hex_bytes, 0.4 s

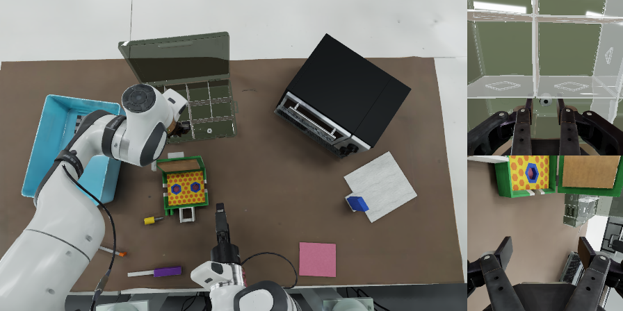R -26 762 -59, -11 62 78, -6 -79 62, 80. L -193 856 197, 0 100 0, 99 0 13, 33. Camera 877, 1 99 14, 100 -1 0

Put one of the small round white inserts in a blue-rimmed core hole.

8008008008008008001598018028007F47EF80AFFB
